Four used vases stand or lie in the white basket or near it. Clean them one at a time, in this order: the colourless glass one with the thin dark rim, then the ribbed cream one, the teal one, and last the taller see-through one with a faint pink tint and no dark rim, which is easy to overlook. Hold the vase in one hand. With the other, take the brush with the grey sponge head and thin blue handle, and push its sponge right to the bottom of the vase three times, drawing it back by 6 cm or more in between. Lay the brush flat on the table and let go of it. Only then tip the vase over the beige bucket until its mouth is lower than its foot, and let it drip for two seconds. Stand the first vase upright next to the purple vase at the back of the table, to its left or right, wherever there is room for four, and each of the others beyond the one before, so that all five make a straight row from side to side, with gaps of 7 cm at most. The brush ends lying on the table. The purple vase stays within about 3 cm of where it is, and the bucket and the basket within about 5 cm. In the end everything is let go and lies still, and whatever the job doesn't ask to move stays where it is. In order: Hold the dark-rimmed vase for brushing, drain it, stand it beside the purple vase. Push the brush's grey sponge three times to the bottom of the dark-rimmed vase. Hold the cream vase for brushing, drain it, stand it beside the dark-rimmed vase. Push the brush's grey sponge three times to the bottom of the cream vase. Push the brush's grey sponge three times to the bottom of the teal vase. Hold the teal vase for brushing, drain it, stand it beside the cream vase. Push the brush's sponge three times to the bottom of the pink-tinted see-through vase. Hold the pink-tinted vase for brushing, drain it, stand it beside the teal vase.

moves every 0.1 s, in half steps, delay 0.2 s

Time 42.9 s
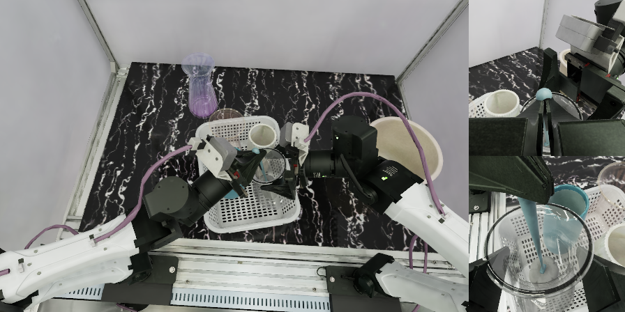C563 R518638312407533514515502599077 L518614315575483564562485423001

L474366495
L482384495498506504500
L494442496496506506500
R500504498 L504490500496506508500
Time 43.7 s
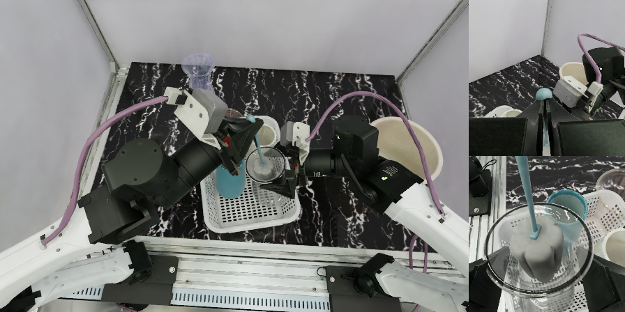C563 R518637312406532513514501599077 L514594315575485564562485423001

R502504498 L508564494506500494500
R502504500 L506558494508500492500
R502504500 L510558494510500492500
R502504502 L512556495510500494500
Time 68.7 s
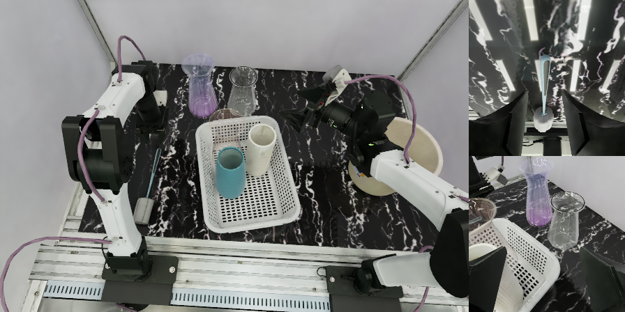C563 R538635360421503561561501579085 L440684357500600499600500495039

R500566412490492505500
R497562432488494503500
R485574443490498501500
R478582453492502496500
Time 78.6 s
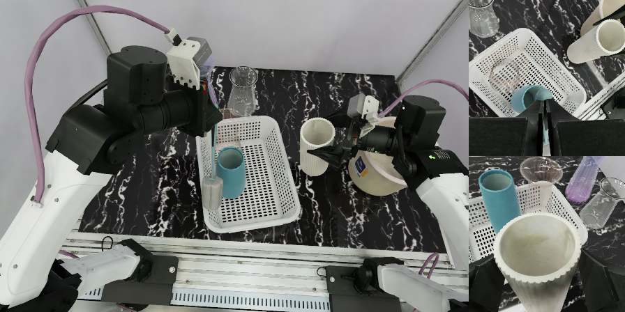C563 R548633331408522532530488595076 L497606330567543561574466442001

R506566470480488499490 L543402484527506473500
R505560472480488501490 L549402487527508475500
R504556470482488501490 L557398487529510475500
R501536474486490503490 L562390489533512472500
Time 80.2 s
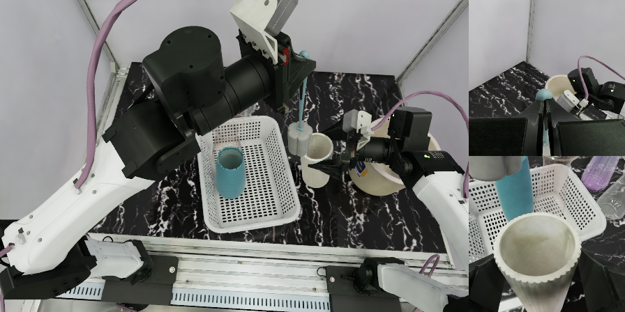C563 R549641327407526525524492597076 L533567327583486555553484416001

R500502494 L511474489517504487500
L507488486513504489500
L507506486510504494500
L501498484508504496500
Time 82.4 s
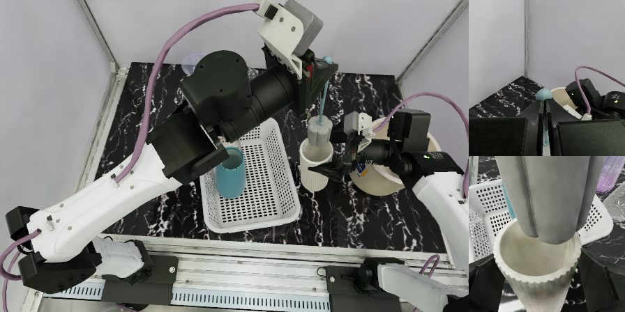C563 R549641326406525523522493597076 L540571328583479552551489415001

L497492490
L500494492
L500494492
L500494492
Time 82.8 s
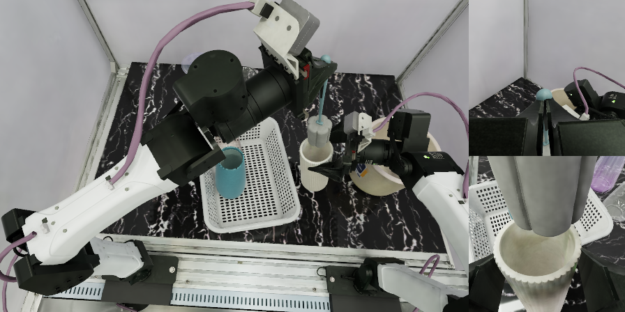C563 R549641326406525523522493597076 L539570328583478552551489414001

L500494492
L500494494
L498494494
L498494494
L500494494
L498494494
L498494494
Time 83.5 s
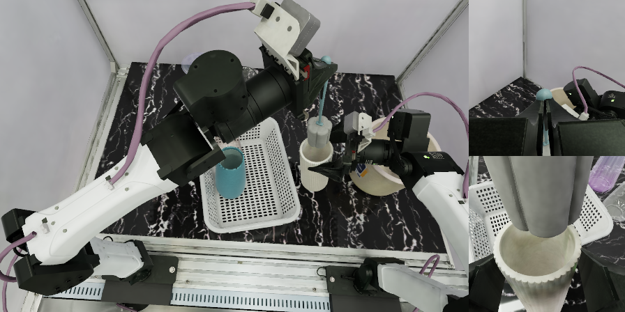C563 R549641326406525523522493597076 L539570327583478551550489414001

L497494490504500496500
L495494484508498496500
L495506482510498495500
L497516484510498497500
L502522492508498498500
L506524500506496496500
L508528504506496496500
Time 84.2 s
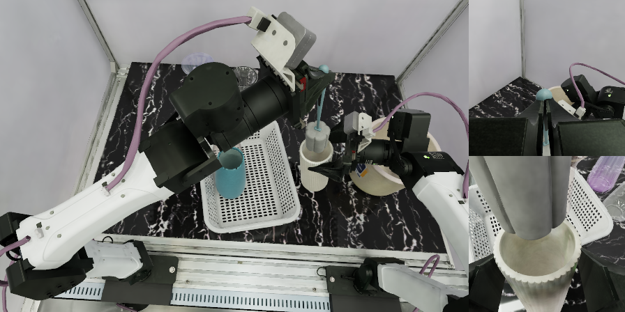C563 R549641326406525523522493597076 L539573324584478550549491413001

L508530504506496494500
L510538503506496494500
L512544503506496494500
L516556503506496494500
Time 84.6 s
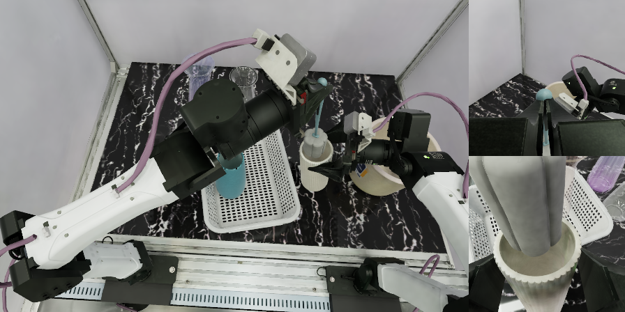C563 R549641326406525523522493597076 L541580325584479550550491414001

L520564505506498494500
L522568509506496494500
L516544507506498494500
L520552509504496496500
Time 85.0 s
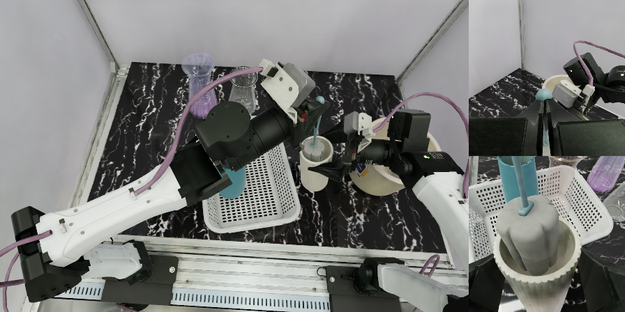C563 R549641326406525523522493597076 L543590325584479550550492414001

L526566509
L533592510
L529582511
L527580511
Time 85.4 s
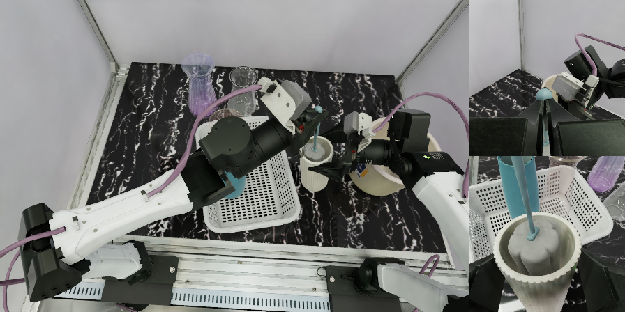C563 R549641326406525523522493597076 L545599325584478550550492414001

L522570509504498496500
L522578509504496496500
L526594507
L526596507
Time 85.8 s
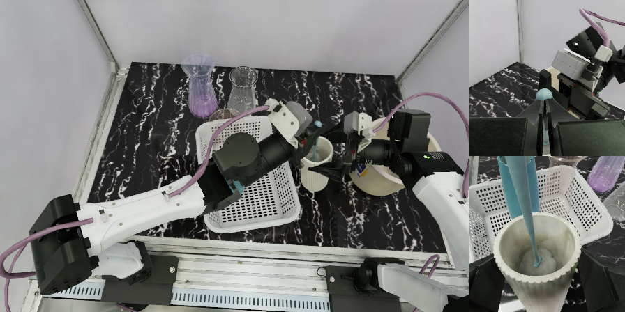C563 R549641326406525523522494597076 L548611326584479550550492414001

L518578507504496496500
L516570507506496494500
L514564507506496494500
L510554505506496494500
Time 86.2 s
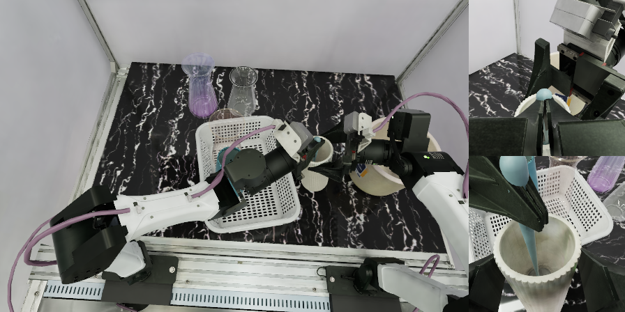C563 R549641326406525523522493597076 L552625326584480550549492413001

L508550504
R496496498 L500508504
R496496498 L494470504
R496496498 L482430503498498506500
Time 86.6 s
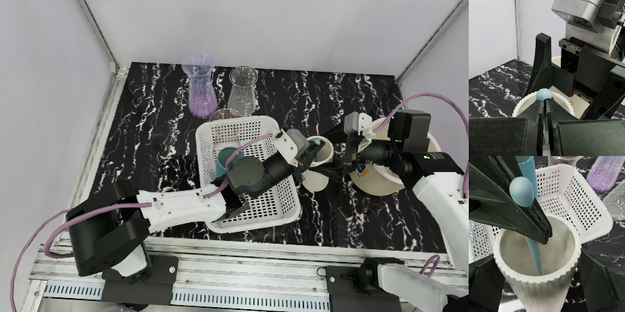C563 R549642326406525523523494597076 L553626326582473550549491413001

R496496498 L468390504498500506500
R496496498 L460358498
R496496498 L456354500
R498496500 L466398504
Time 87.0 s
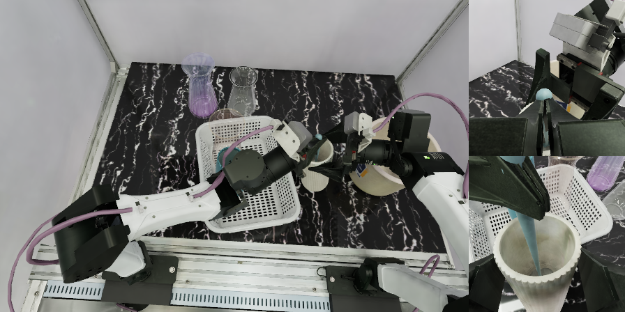C563 R549642326406525524523494597076 L550612325583474550549492413001

L478444505495500510500
L501520510493500512500
L517570513493500512500
L525598513493498510500
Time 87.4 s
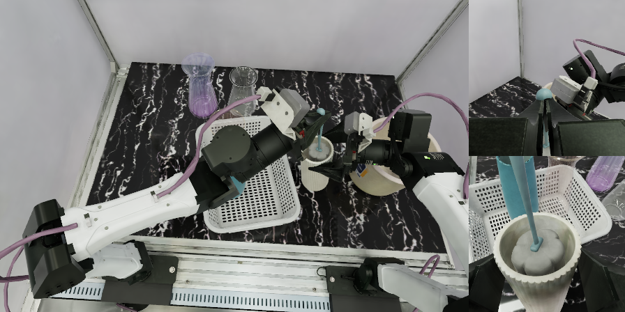C563 R549641326406525524523493597076 L545596324582472550549492413001

L525596513494498508500
L529600511496498504500
L526590509
L524594505
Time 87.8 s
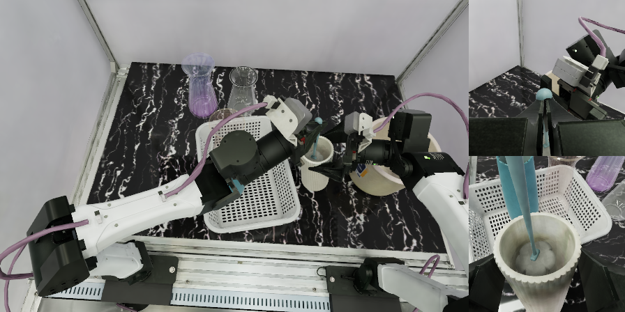C563 R549641326406525524523493597076 L547606325583477550550492414001

L526600507
L524600507
L516574507
L512566507
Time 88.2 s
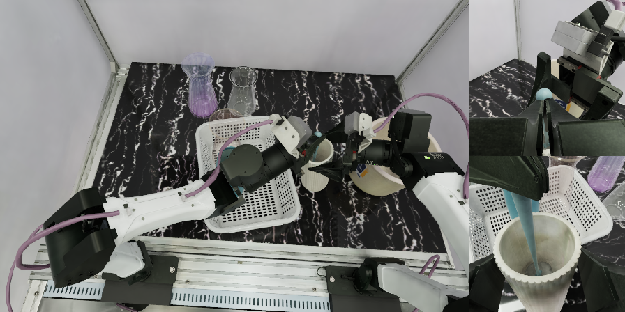C563 R549641326406525523522493597076 L551621326584478549549492413001

L510556507502496498500
L506546506
L506544504
L496498502498498506500
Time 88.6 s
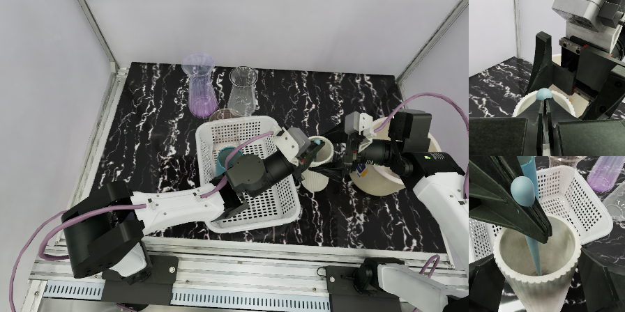C563 R549641325406525523522494597076 L553626326583474550549491413001

L488452505498498506500
L474410503498498506500
L464370502
R500504500 L458354500
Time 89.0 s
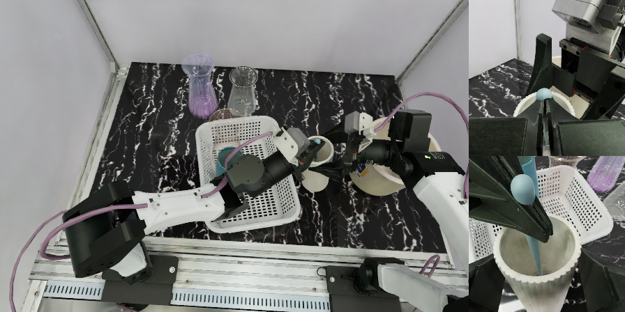C563 R549641326406525523522493597076 L552623326583476550549492413001

R500506500 L458366502
R500506500 L474432507496500508500
R500506500 L490486508493500512500
R500506500 L508550510493500512500
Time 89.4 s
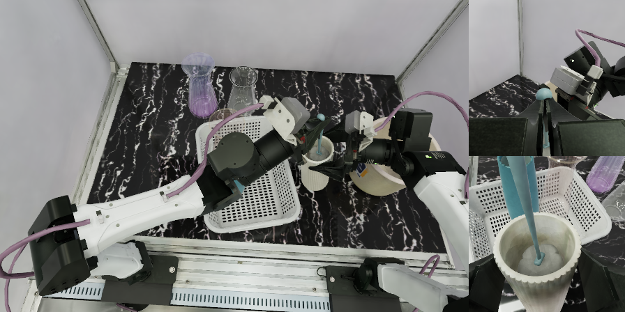C563 R549640326406525523522493597076 L546598325581470550550492414001

R500506500 L519584511493500512500
R500506500 L525600511494500508500
R500506500 L527598511496500506500
R500506500 L531598510
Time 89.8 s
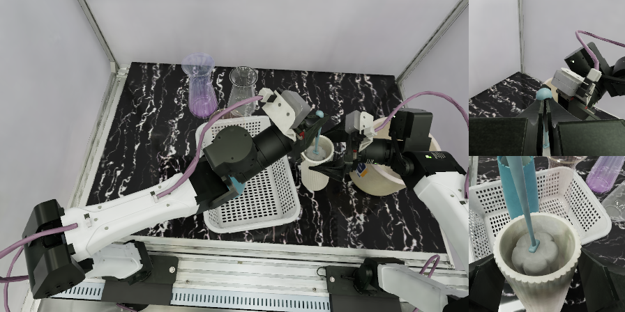C563 R549640326406525523522493597076 L546602325583475550550492414001

R500506500 L528598507
R500506498 L528606505
R500508498 L522582503
R500508498 L520580503
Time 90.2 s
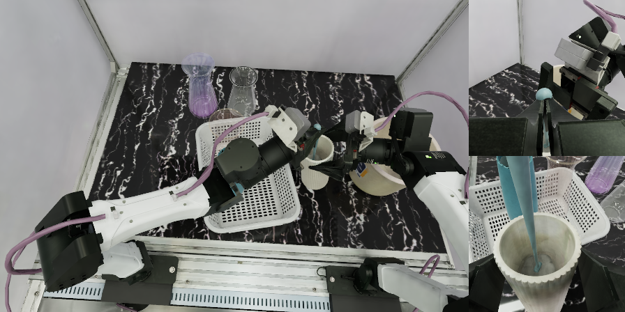C563 R549640326406524524522492597076 L550615326583477550550492414001

R500508498 L518578503
R500508498 L516580505
R500508498 L516578503
R500506496 L508542502500496502500
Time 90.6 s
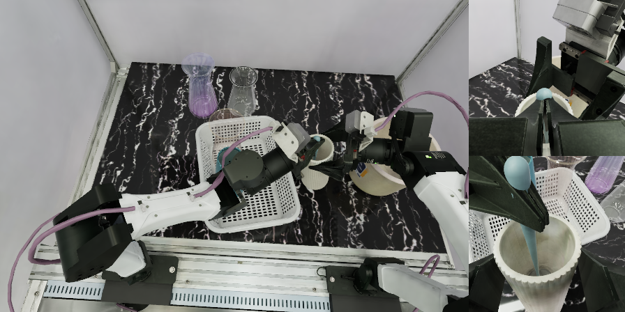C563 R549640326406525524523492597076 L552625326584476550549492413001

R498500496 L502524502498496508500
R498498494 L500500502496496508500
R498498494 L496478504498498506500
R498498494 L498486504498498506500
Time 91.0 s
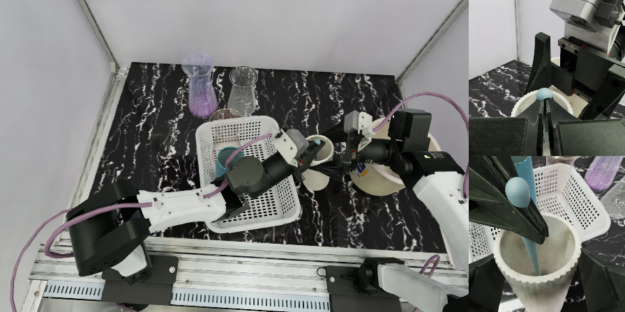C563 R550641326407526524524493597076 L553626326582473550549491414001

R498498494 L498494504
R498498494 L500506502498500504500
R498498494 L500508502
R498498496 L500508502
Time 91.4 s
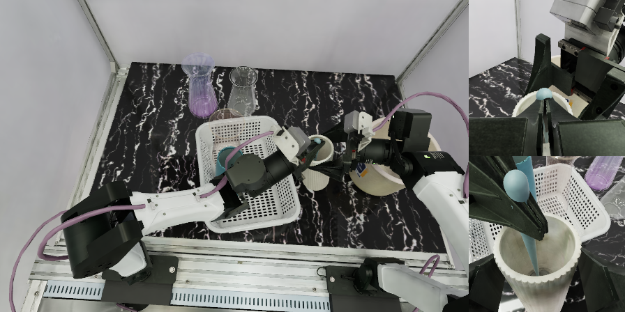C563 R550641326406526524523493597076 L553625326583476550550492414001

R498498496 L500506500
L500504500
L500504500
L500504500
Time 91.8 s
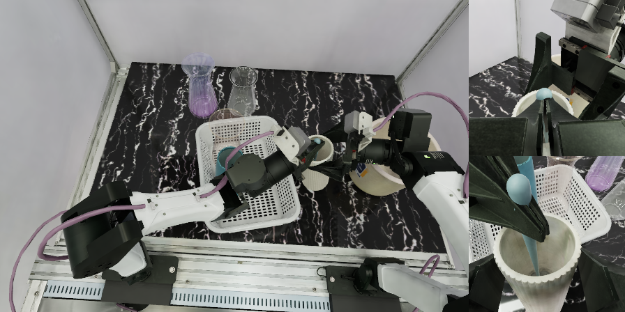C563 R549641326406525524523493597076 L553626326583477550550492414001

L500504502
L500504502
L500504502
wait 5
L494474500
L488444501500500498500
L488438501
L482418501
L476410501
L474410501
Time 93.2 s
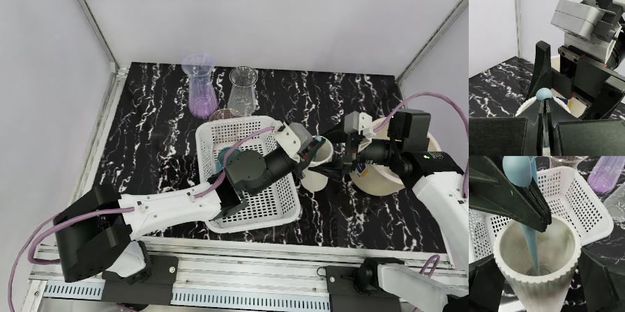C563 R549641326406524523522494597076 L552619326583477550550492414001

L470402502
L468400502
L472410503
L472414503
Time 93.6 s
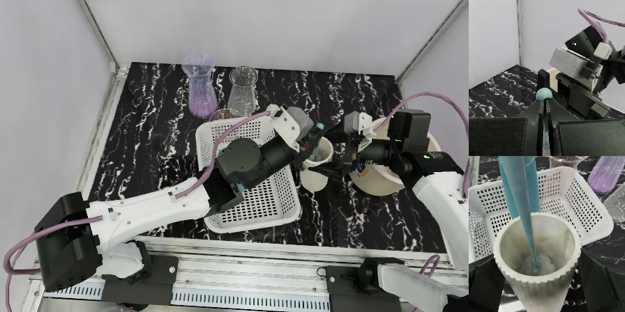C563 R549641326406524523522494597076 L548605325583475550550492414001

L472416501
L472418501
L472416499
L470414498
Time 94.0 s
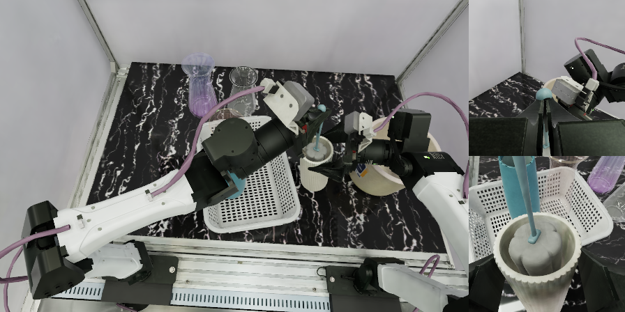C563 R549641326406524523522494597076 L544591325583475551550492414001

L472418497
L468420500492502502500
L464420502490502505500
L442452501480500509500
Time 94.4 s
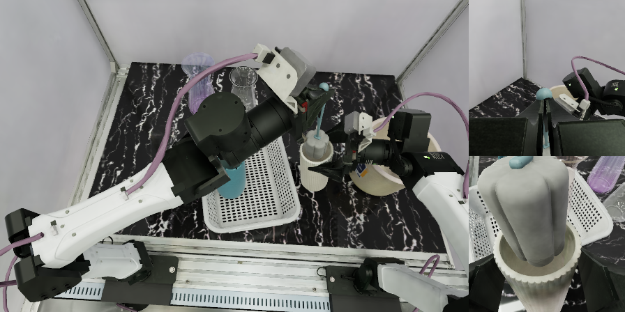C563 R549641326406525523522493597076 L540576324582474550550493414001

L428488498473498513500
L446524501473498515500
L454556500469498520500
L462570504469498518500
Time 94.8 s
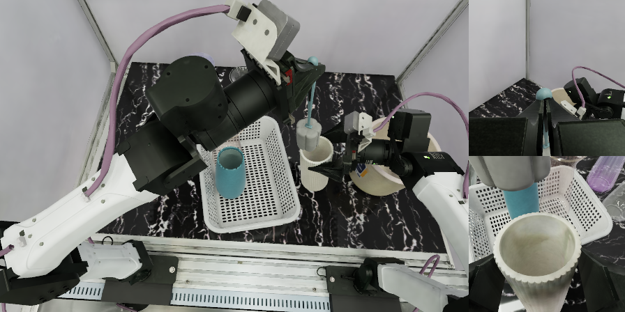C563 R549641326406525523522493597076 L530568324582481554553488416001

L456588506465496520500
L466570508473496515500
L462574504471496516500
L458576504469494516500
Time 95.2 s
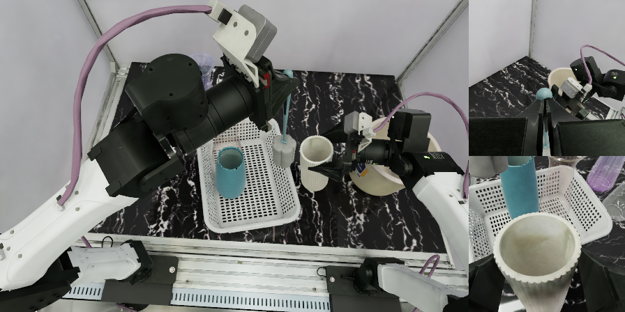C563 R549641326406525523522493597076 L523576324582495558556483419001

L446590507463492518500
L436594507461492518500
L436594507461492518500
L442594505461492518500
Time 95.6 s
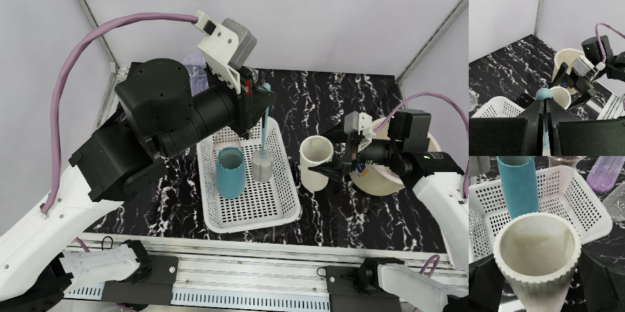C563 R549641326406525523522493597076 L515585324579508561561477424001

L446598505461494518500
L446600507459494520500
L448596509461492518500
L448596509463494520500
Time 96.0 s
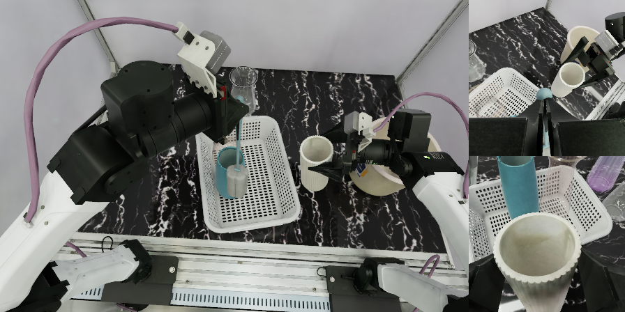C563 R549641326406525523522493597076 L505596325574525563567472432001

L452598508465496520500
L449600513465496522500
L449600515465496522500
L451600519465496522500
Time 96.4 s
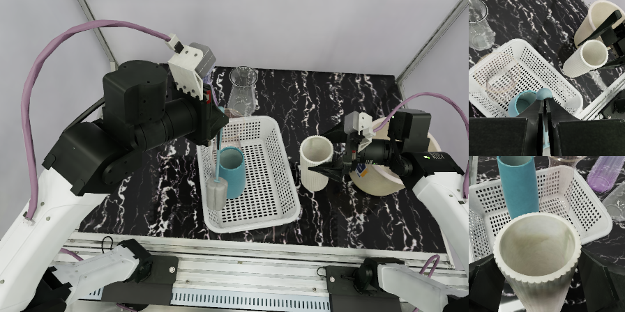C563 R549641326406525523522493597076 L496608328567541562574468441001

L453606522463496522500
L469588518469500516500
L465586516469500516500
L461584514471500516500
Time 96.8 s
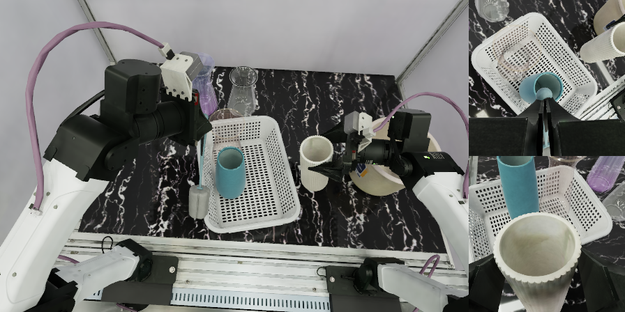C563 R549641326406525523522493597076 L488618331559555558580468449001

L451588519469498518500
L445600523465496520500
L445602521463496520500
L445602521465496520500
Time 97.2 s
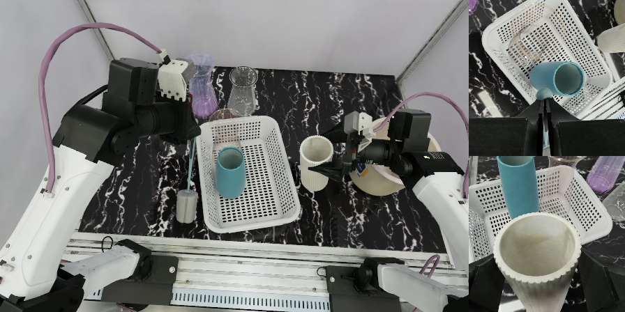C563 R549641326406525523522493597076 L482626333554564555583468455001

R506488502500504498490 L443598519465496520500
R510476503500508498490 L441596519467496520500
R514466505502512496490 L437596519467494522500
R514466507504510496490 L451576513473496517500
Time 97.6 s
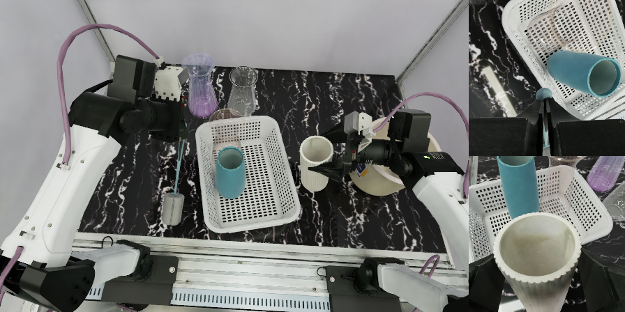C563 R549641325406525523523494597076 L472639338543578546589471465001

R518456509504514498490 L447576517475494519500
R523450511504516498490 L443578521473494519500
R525446511502518498490 L437578525473492519500
R527438511504518498490 L433586527471490521500
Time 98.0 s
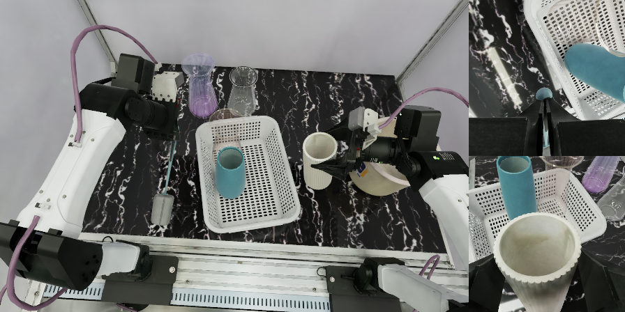C563 R550636326407526528527493596076 L465647341536585539592475470001

R529436511504520500490 L433582527471492521500
R531442510504520500490 L435574527473492521500
R533444512504520500490 L435576525473492521500
R535444512504520498490 L437580521471490521500
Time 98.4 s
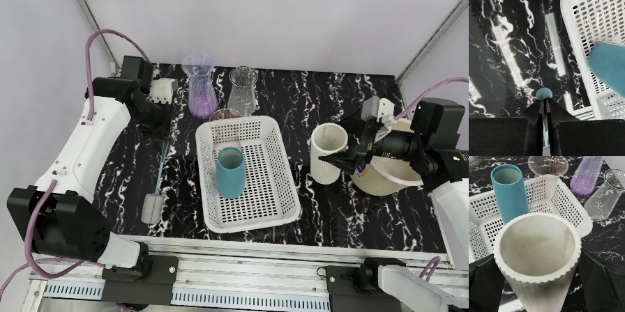C563 R553627326409525534533490594076 L458658345527592529595479477001

R537444514504520498490 L437584517471490523500
R529462513504516498490 L452562510477494517500
R533466512502516498490 L454562510479492517500
R537468514502518496490 L455566514479490517500
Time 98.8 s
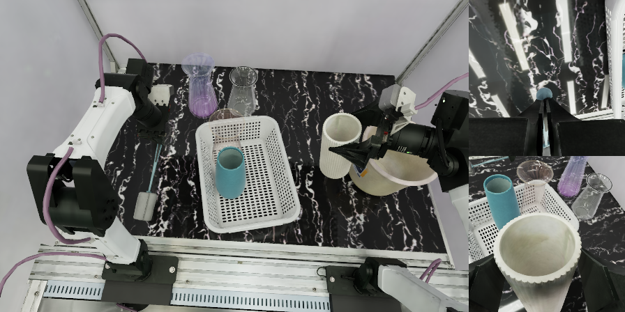C563 R558618328413524542541487591076 L449671349515597517598487484001

R543458520504520496490 L449578519475488519500
R535468520504516496490 L457568512479488515500
R541476524504516494490 L459572514481488515500
R550482532504518492490 L463570518487488515500
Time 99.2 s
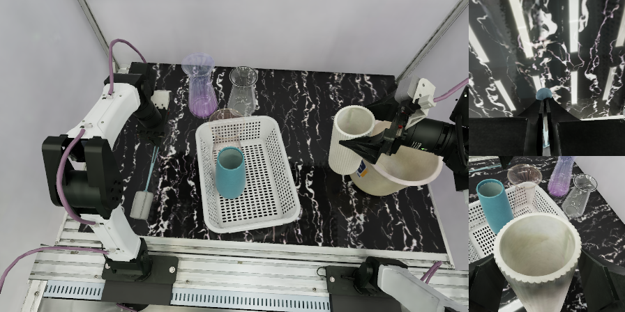C563 R562611328416523549546485587076 L444681351508599508599493488001

R556482535504520492490 L465572524489486515500
R566476539509522488490 L470586506485488513500
R574476534511524485490 L477590485483488511500
R582478534511526479490 L481574481488490507500
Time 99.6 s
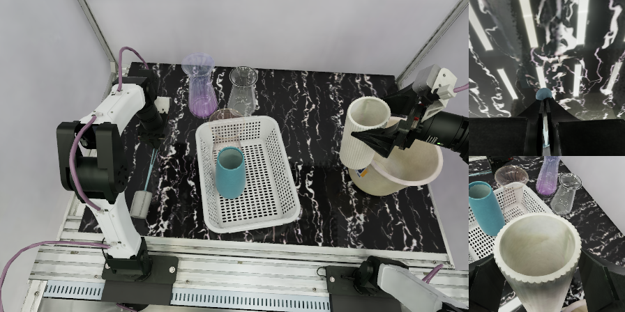C563 R568608331420524555553483583076 L441690353502600502600498491001

R586482534513526477490 L485566477488492505500
R582494532511524473490 L487550481490492503538
R582504530511522471490 L487536487492492502538
R580512530510520469490 L489530485490492503532
